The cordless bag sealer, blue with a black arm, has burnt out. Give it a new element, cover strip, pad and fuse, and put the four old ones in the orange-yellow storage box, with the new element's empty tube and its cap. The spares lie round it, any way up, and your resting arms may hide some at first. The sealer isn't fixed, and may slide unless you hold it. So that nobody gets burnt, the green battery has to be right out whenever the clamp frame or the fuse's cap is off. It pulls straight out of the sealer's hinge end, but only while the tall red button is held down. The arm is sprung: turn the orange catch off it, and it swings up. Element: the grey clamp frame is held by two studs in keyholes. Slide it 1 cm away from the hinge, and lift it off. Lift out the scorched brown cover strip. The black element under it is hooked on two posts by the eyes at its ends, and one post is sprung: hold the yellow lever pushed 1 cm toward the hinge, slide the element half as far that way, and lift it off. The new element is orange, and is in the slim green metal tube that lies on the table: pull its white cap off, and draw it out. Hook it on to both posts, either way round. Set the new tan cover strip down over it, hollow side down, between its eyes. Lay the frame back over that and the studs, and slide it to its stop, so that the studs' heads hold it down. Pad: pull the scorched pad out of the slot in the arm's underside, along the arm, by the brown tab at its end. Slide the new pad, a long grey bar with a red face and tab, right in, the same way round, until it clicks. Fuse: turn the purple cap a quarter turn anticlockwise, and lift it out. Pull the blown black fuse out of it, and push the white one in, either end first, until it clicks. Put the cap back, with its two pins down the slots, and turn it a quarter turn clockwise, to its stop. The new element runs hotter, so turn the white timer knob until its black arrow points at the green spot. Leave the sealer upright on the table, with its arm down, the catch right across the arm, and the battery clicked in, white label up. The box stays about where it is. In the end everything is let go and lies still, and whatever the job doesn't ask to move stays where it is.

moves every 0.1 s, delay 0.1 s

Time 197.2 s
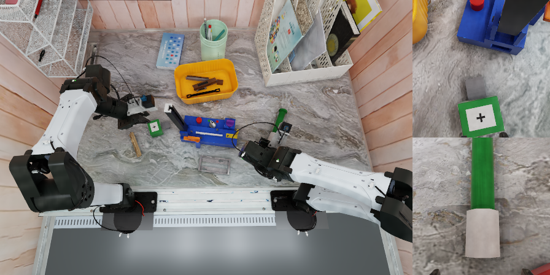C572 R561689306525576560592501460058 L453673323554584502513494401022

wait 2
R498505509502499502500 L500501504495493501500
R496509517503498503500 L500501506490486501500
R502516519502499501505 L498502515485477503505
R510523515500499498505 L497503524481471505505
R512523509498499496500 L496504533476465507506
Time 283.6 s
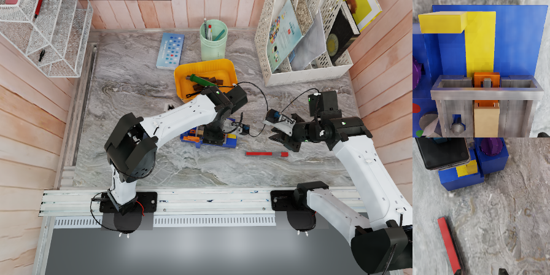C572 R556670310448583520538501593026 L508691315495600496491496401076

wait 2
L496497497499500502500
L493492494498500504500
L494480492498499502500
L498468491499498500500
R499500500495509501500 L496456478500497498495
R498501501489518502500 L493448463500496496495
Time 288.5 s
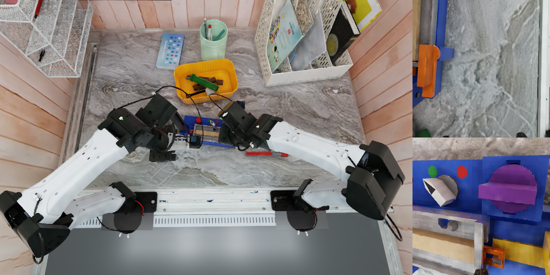C572 R518685312466592522592537489000 L478667293528596495500495400046

R513506491496501497500
R515507489496500496500
R513496492497500498500
R511484494498500499500
R510485495
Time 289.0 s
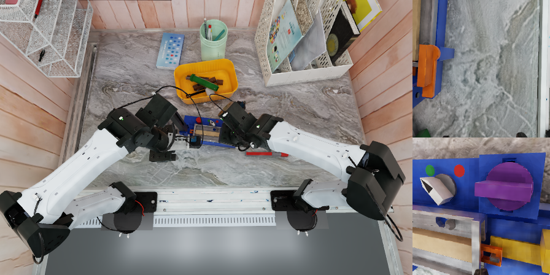C572 R519684311468592521593535488000 L478667293528596495500495400046

R506486497
R505492497
R505495497
R504495497
R504495498
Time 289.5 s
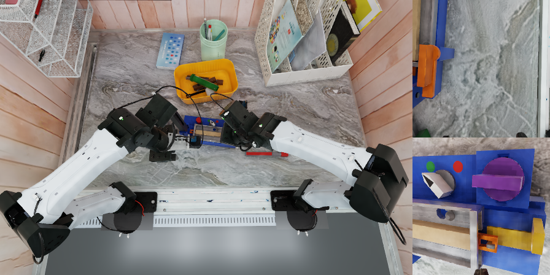C572 R520682311468593521593535488000 L478667293528596495500495400046

R503495499
R502496499
R500499499
hold
hold
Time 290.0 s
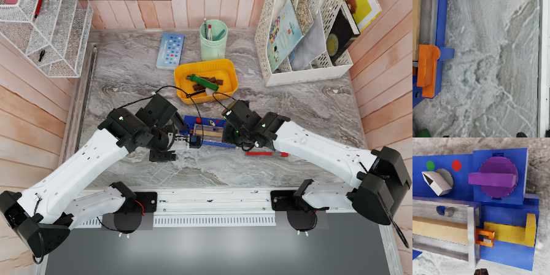C572 R521681310467592520593535488000 L478667293528596495500495400046

hold
R511492497498494500500 L508500502500496499500
R524485494496489500500 L516500503499492498500
R544477503498489501500 L534500503499492497500
R557474510500490502500 L549500502500492497500
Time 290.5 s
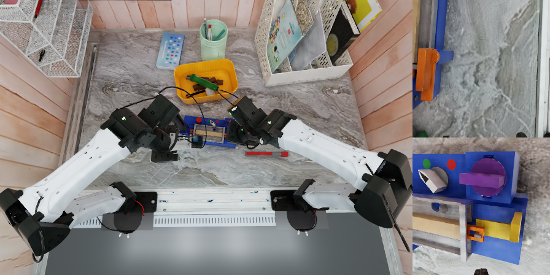C572 R527677312465592517593537491000 L481668292527596494503493400046

R568483512501491500500 L565502502501495496500
R573493509501490498500 L574504502502497496500
R574500507500491496500 L576510506504498496500
R575503508499493496500 L576515509505499497500
R567504507498496497500 L572521514505499498500
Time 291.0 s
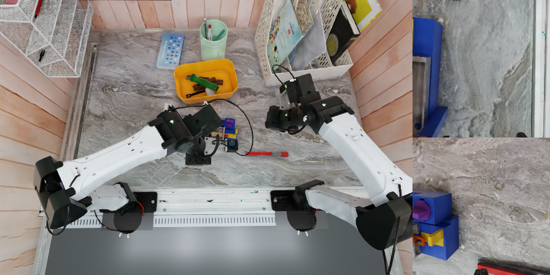C572 R560671321467592522593535489000 L508672290527596493499493400046

R559501509499499499500 L571525517504499499500
R539501507498498500500 L570528518503498498500
R524503504497497501500 L569530518502498498500
R508504500497495502500 L563528516501498497500
R500504498497496503500 L557525514500498497500
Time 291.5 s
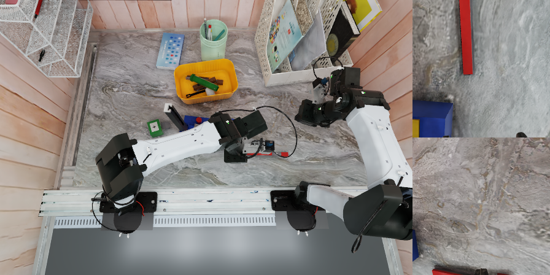C572 R579670324470593524593533486000 L535685295525597494497495400046

R497504497498497502500 L541518510500498497500
R497504498498498502500 L529512507500498498500
R497504499498499502500 L515506503
R497504499498499502500 L509503501
R497504499497500502500 L504503499
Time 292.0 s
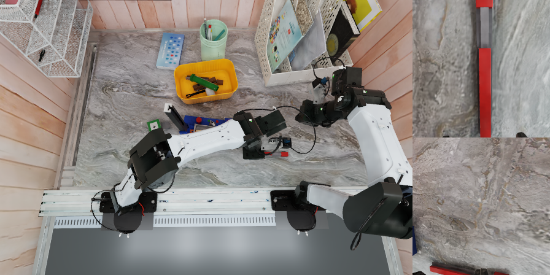C572 R579670324469592523593534489000 L546689299527596495498495400046

R498503499 L503503499
R499502499 L502503499
L502502500
hold
hold
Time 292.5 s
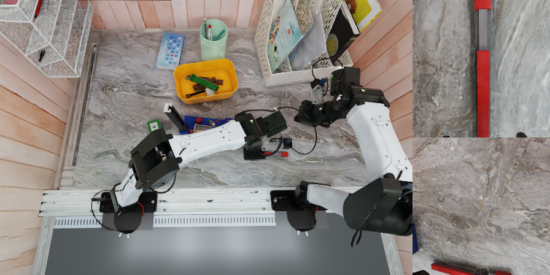C572 R578671324468592521593535488000 L547690298526596494499494400046

hold
hold
hold
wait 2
R496497496495505504514 L504507500501500499500
R491494492490509509506 L508514501
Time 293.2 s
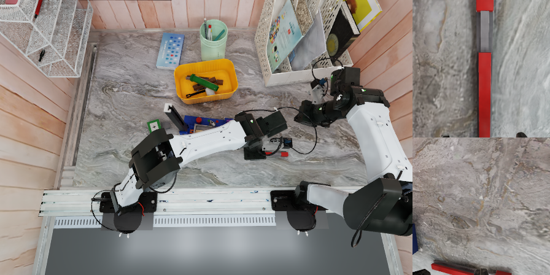C572 R578671323467592520593535487004 L547690298527596495499495400046

R486485495483515515505 L509522500500500499510
R483478499479520520500 L507527499499500501510
R482471506476524524510 L505524499499499501506
R480467508473527526508 L503520498
R479464509471528528513 L502515498500500500493
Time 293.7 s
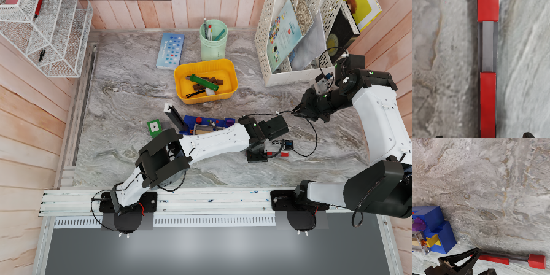C572 R574662328451587512577549459014 L551698298528596495499495400055

R478463510470529529509 L501513498500500501493
R479463510469530529513 L498513498500500501486
R479462511469530530509 L496513499499500502486
R479462513468530530513 L495510499499500502486
R480461514468530531509 L495508499499500502486
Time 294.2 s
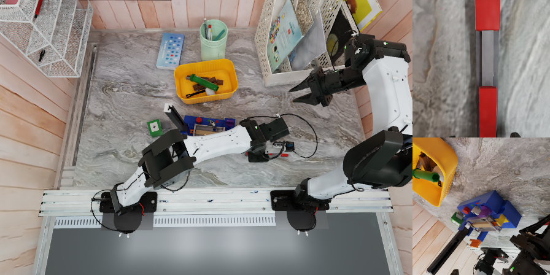C572 R568649336428569510538550422035 L552700298529596496499496400034

R481461515467529531511 L495508499499500502486
R482461515466529531507 L495507499499500502486
R484465514470525528506 L495507499499500502487
R486468513473521525500 L495506498499500502490
R489475510481515519500 L495506498499500502491
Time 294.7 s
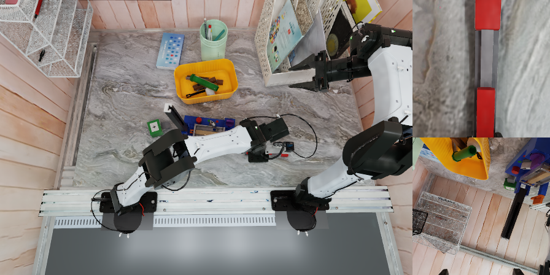C572 R563636342413547517495525403047 L552700298529596496499496400014

R491480508487511515500 L495506498499500502492
R494488504492506510500 L495506499499500502495
R496492501495503506500 L495506498
R497495499497502504500 L500493505503499499490
R497496499499501503500 L505481511508499497490
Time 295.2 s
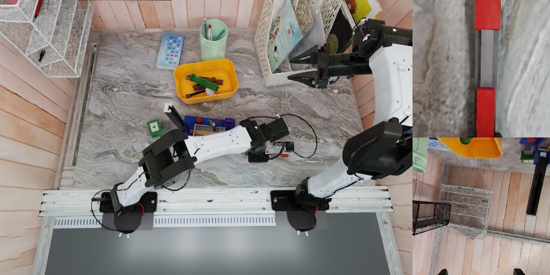C572 R562632345411540521484514402047 L552700298529596496499496400014

R498497498 L510465524518500490490
R498497498 L515449535528501484490
R498498497 L515434543537501478490
R498499497 L518420547543502474490
R499499497 L516412550546501472490
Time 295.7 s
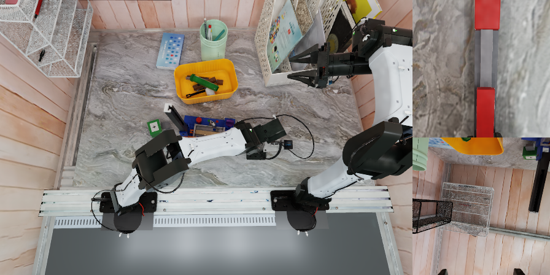C572 R561632345410538521483513402047 L552695307537591518499520402014

R499498498 L514410553548500472490
R500498498 L506411553549498474490
L500410552550497476490
L490405553550494477490
L481400555551491478490
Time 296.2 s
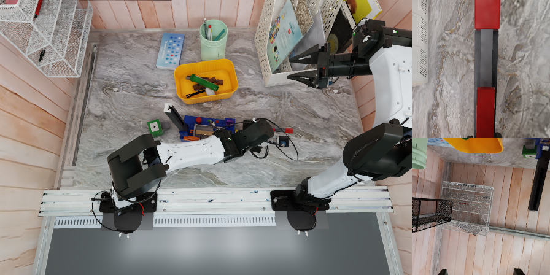C572 R561631344410538521482513402047 L551680322554563556504565424014

L471396554551488478490
L463394552552486479490
L455401549549484482490
L448407548547482484490
L451421543540483486490
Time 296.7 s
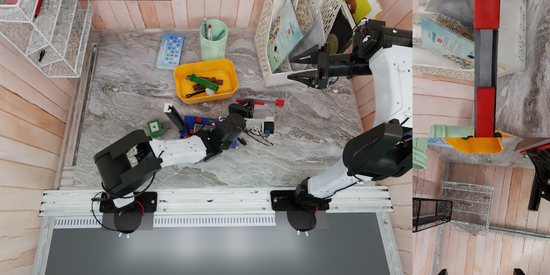C572 R561631344410538521482513402047 L537662342550520584519592467014

L456436538534485489490
L469454527525489492490
L478467517519492495490
L487470508513496495490
L492472503510498494490
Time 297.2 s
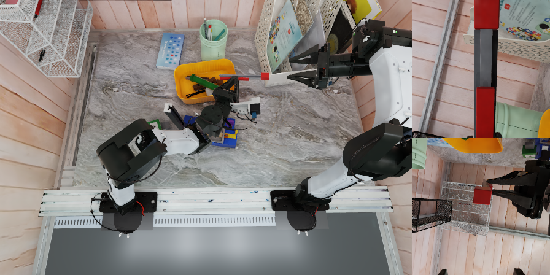C572 R561632344410538521482513402047 L526652354539495592525597495014

L494475501507499494490
L495479501506499495490
L495481502505498495490
L495481502505498495490
L496483502504499496490
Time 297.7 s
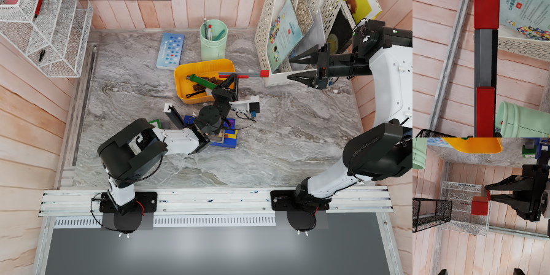C572 R561632344410538521483513402047 L526649354538490592528596498014

L497486501503499497490
L499489501502500498490
L500491500
L501492500
L500492500
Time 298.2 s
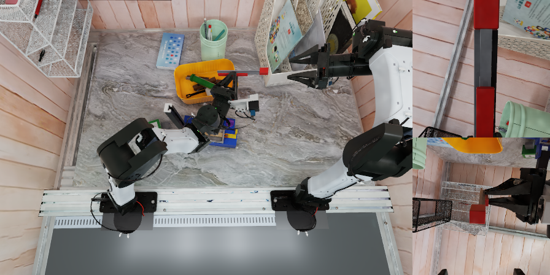C572 R561632344410538521483513402047 L525648354538488592529596500014

L500493500
L500495500
L499495500
L499496499
L499497500
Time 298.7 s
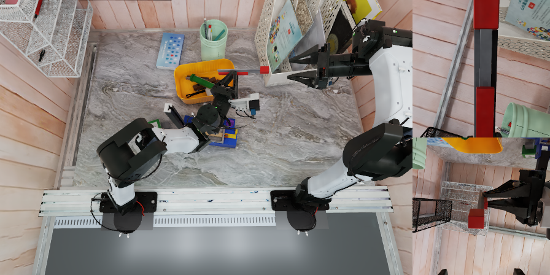C572 R561632344410538521483513402047 L525646355537487592530595501014

L500500500
L501503500
L501503500
L501503500
L501503500
L501503500
L501503500
L501503500
L501503500
R492503508500501500500 L501502500
R484505517501502501500 L501502500
R476506518502502501500
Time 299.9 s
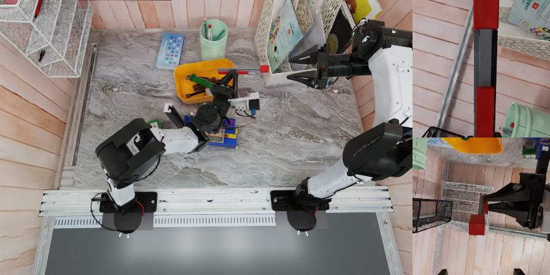C572 R560633345410538521482512402047 L525645355537487592530595501014

R474503516503502502500
R482497513503503501500
R486496511503502501500
R487498509
R486501505501500500500
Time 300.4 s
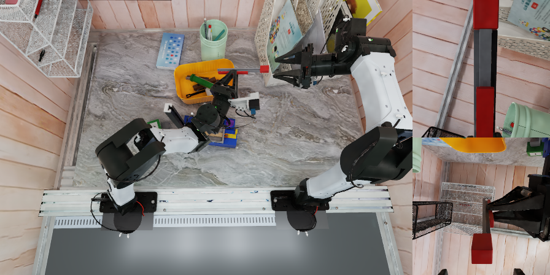C572 R552636348409536521482511402047 L525645355537487592530595501014

R487501503
R490499504
R491500504
R491499504502501499500
R494497504
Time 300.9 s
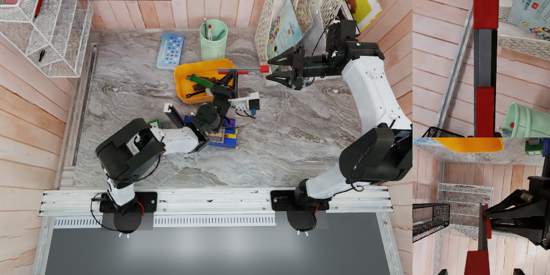C572 R547638348408536519483509402047 L525645355537487592530595501014

R494497504502501499493
R494498504502501499493
R495499503502501499487
R496497503502501499491
R499496503502501499495
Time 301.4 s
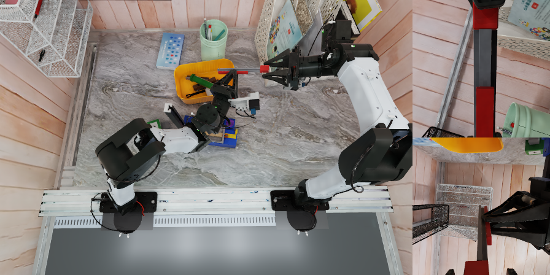C572 R545639349408536518483508402033 L525645355537487592530595501014

R499495503
R499495502503501499500
R499495502503501499500
R499495502503501499493
R499497502502500499493
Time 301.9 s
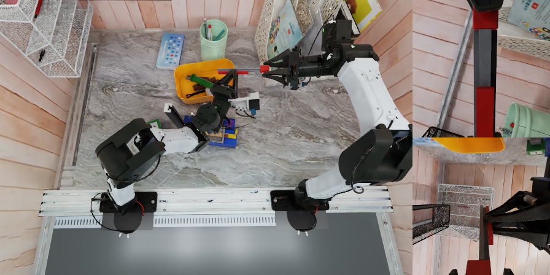C572 R545638349409536520483509402030 L525645355537487592530595501014

R499499501501500500486
R500500501500500500486
R500500501500500500487
R500500500500500500489
R500500500500500500493
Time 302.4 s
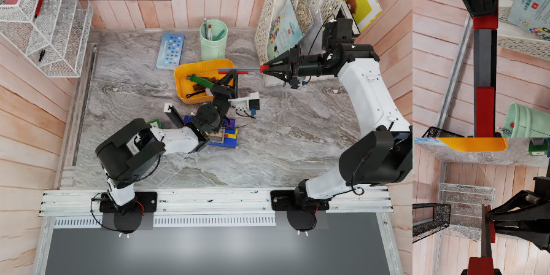C572 R545638349409536520482510402017 L525645355537487592530595501014

R500500500500500500493
R500500500500500500493
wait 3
L500501500500500500520
L500500500500500500520
L500500500500500500516
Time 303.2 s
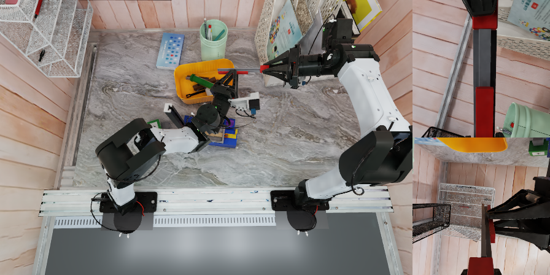C572 R545638349409536520482510402017 L525646355537487592530595501032

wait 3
L498503492
L496505485499500500500
R502502494506498499490 L489519477491501504500
R505505489513495497490 L484531470484502507500
R511512469519493495490 L475510473480502504500
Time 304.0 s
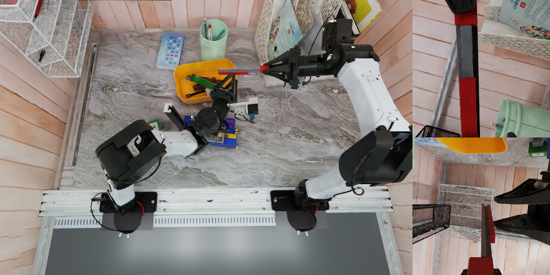C572 R545639348409537520484513402017 L523652350539495592526596495033

R516516453524491493490 L469489480478502500500
R521523436526490491490 L465474484475502495495
R523525430529489490490 L464476484472504494495
R525538431526489487490 L458476487470502491493
R526547435522490484490 L452465492471500488500
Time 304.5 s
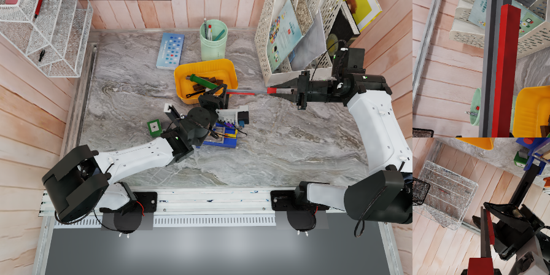C572 R551640326408531524495551414017 L516649338549526583521589460028

R525552443519489482490 L448451496472497483494
R521540450523485484490 L456462485469503484500
R518529456527482486490 L463492473463509489495
R517526458528481487490 L463509467460512493500
R516526457527480488490 L460513460459512492495
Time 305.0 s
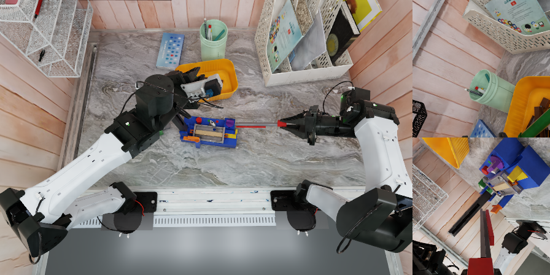C572 R561656309414544524516569430017 L495627339551538577542567439019

R515526457527480488490 L458508452460513490500
R516525463527482488490 L455508444461513490494
R517524469527485489490 L454509438461514490500
R516525488529485489490 L453509437463513490495
R515527503531484488490 L454507437465513490500
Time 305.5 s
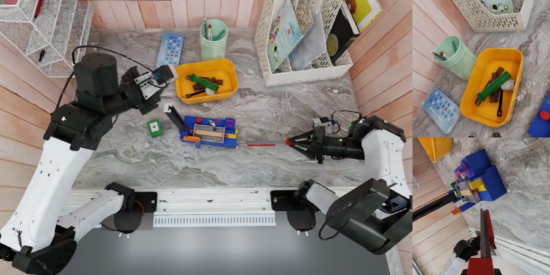C572 R570666300418550528536583458017 L472624329559559556547531417011

R505525520528482491490 L457502450473512490500
R499525532525482493490 L461499464478510490500
R485520521517485497490 L477509478484513490500
R476515509511489501490 L490517487489515490500
R481507502506496503490 L515534489492523491500
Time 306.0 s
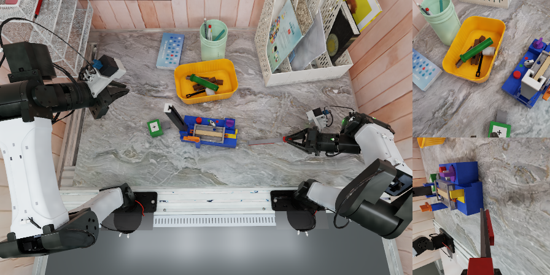C572 R568676306418552522552585492017 L451626324564567539547507412010

R489502500502500504490 L532544492495527491500
R497498503501502505490 L541551490495527491495
R497497501499502505490 L544550491495526491495
R497497499499502505490 L534534494498519492500
R497497499498502505490 L525521496500514492500
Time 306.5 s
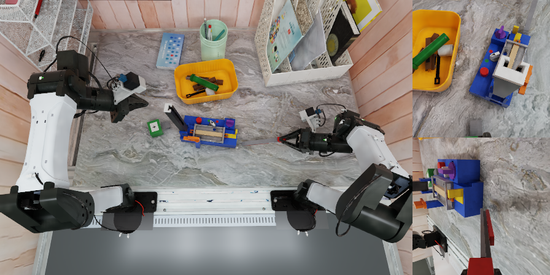C572 R566677307417552522552585495017 L463646322574566510519494402000

R497498498498501505490 L515507495501509493500
R498499498498501503490 L510501493501506493500
R498500498498500502490 L508498491500504494500
R499500498 L508498490498503494500
L507498489498503494500
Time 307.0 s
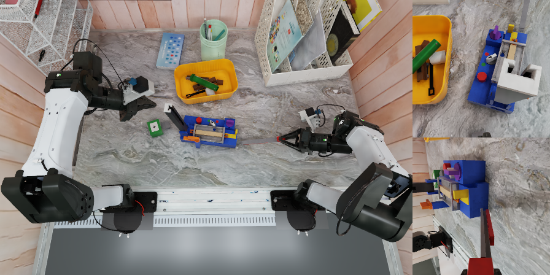C572 R565676307416549523549587494017 L464648324576565510514498401000

L507498488497503494500
L506498489497503495500
L505497491498502497500
L503498494
L501499496
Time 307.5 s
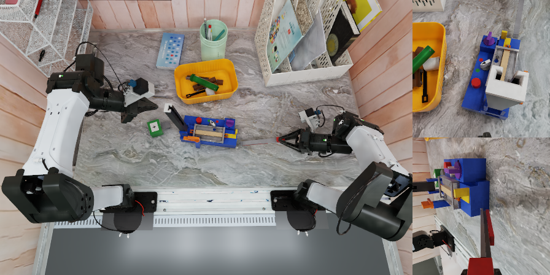C572 R565676306415549522548587493017 L466648322579561506511495401000

L500499498
hold
hold
hold
hold
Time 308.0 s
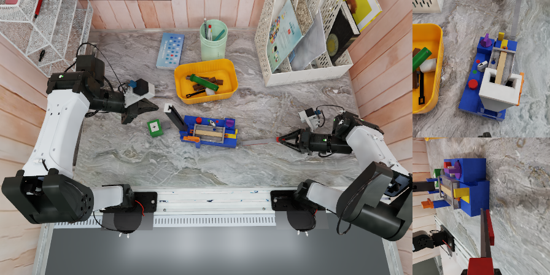C572 R565676306415549522549587493017 L466648321579561506511495401000

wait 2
R497501503500501500490 L504500501499499500500
R494501506499503500490 L509499501499498500500
R489501504500502500490 L512499502499497501500
R485500500501500500490 L512498504500496502500
R489499500 L514500505500496504500
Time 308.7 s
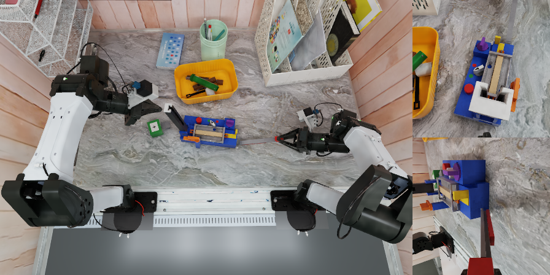C572 R562677306416550521550587493017 L470647319580560504511493401000

R495498502 L517503505500497506500
R498499503 L520505505500498507500
R498499502 L522505505500498507500
R498499501 L522506506500498508500
R498499501 L523508506500498508500
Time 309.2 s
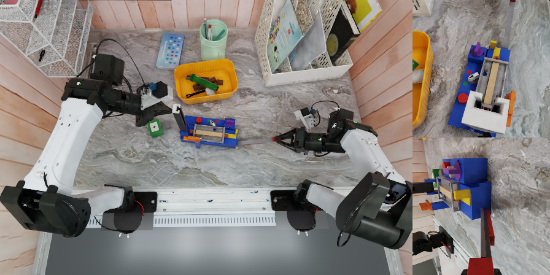C572 R562677307416550522550587493017 L479648318576565502509493401000

R498499500 L524510507501498509500
R498498500 L526511508502499509500
L527514509502499509500
L528518510502499510500
L529523510501499511500
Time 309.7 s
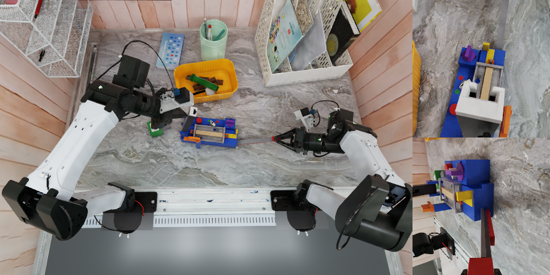C572 R561676307416549523549587493017 L489651315569572499505494400000

L529526511502499511500
R506491494496500502490 L528530511502500512500
R513481487491501504490 L527533511502500513500
R510467489490501503490 L525532511501500512500
R505457494493500501490 L523530511501500511500
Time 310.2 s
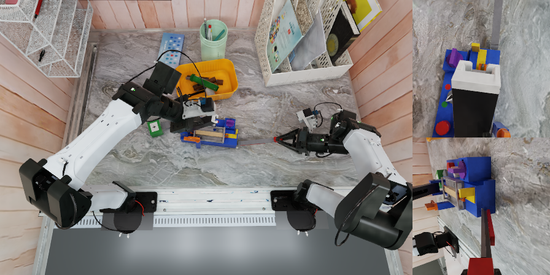C572 R564672306415548523546588487017 L501661313560580494499493400000

R498460494494498499490 L518525512502499509500
R496460496496499498490 L510518512503498507500
R494460499496500498490 L504512513503497505500
R494457502497501497490 L501508513503496504500
R497467502496501497490 L501508513503496504500
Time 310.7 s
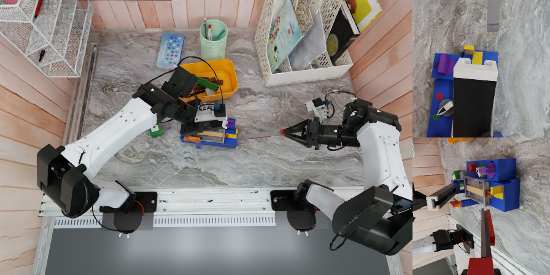C572 R562656308416549522548587490017 L505665312556583492497492400000

R497471503497502498490 L501508513503496504500
R496476503498501499490 L501507513503497503500
R495476504500501499490 L501506512503497503500
R496476505502501499490 L502502509502498501500
R497479504 L502499507
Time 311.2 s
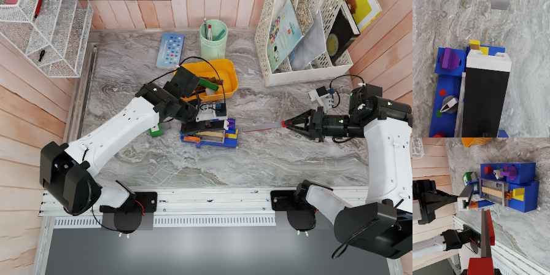C572 R560646310416549523548587491017 L504668315553585494500493400000

R498482504502501499490 L502498504
R499485504 L502498502
R497489502 L501498500
R495492500502499499490 L501498500
R494494499 L501498500
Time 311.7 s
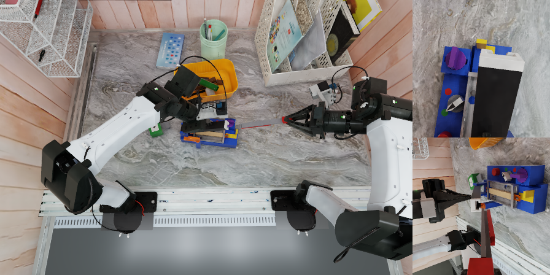C572 R558642310416549523548587491017 L505668316552585496501494400000

R494496500503499499490 L501498499
R496497501 L501498499
R498499502 L501498499
R501500502 L501498499
R502501503 L501498499
